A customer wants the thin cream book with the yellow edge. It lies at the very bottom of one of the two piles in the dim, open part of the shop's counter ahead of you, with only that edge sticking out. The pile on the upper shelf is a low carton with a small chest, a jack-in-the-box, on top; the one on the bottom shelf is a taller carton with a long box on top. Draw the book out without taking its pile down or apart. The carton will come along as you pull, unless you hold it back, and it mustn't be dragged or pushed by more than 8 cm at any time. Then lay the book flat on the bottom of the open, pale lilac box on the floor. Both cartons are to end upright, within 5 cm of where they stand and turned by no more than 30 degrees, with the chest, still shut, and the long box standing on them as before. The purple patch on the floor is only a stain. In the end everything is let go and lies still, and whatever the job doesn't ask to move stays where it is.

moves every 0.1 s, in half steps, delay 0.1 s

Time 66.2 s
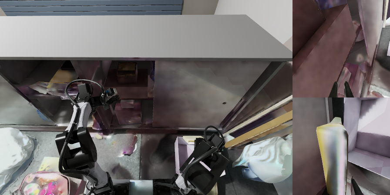C550 R580714334508580559494560420023 L459653381578536552539538416008

R467628458489502515490
R465626458489502515490
R465624458489502513490
R462642443481506513490
R457626429469510516490
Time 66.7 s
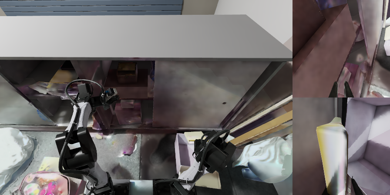C550 R584726340510569572499572431023 L459653381578536552539538416008

R454608417461512517490
R462604425467510510490
R483592455484506503490
R479608457488504505490
R477594462489504509490
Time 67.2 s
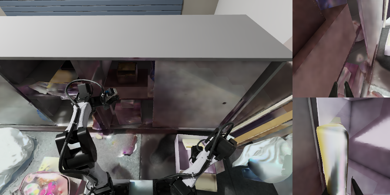C550 R581743333511575565493566425023 L459653381578536552539538416008

R480574469490502507490
R482552475492502507505
R480546477492500507500
R476526470493498511519
R473506466493494513519
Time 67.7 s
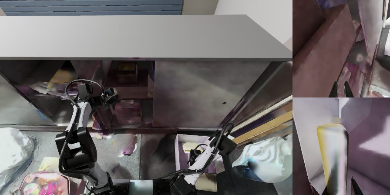C550 R581754331511576564492565424027 L459653381577536552539538416008

R471508460491494513531
R478506468490494507521
R476520468486496507528
R473532466480498507519
R479548463474500506520
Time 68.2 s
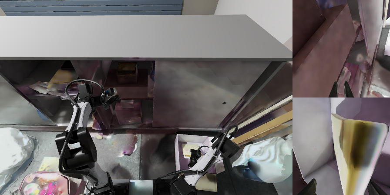C550 R580755327506579561491561421075 L459653381577536552539538416008

R481566459466500506512
R477582454456500507506
R472586450452500507500
R473566458460500505500
R473558458462500505500
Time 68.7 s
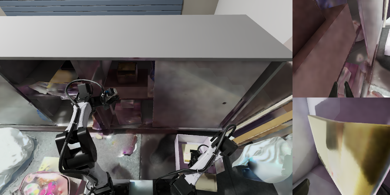C550 R581765324504588547489547412091 L459653381577536552539538416008

R473556456462500505500
R471554458464500507500
R471548456466502506500
R471544456468502506500
R469538458472502506500
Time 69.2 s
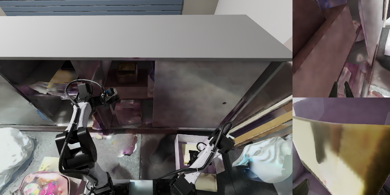C550 R581772323503594533490533406091 L459653381577536552539538416008

R469536456474502506500
R467534456474502506500
R465538454475502508500
R464538452473502508500
R465536454475504508500
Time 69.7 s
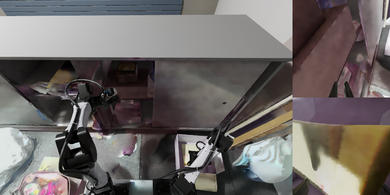C550 R581775322503596526490526404091 L459653381577536552539538416008

R465530456478502508500
R465524456480502507500
R463522459482502507500
R463522459482502507500
R463522459482502507500
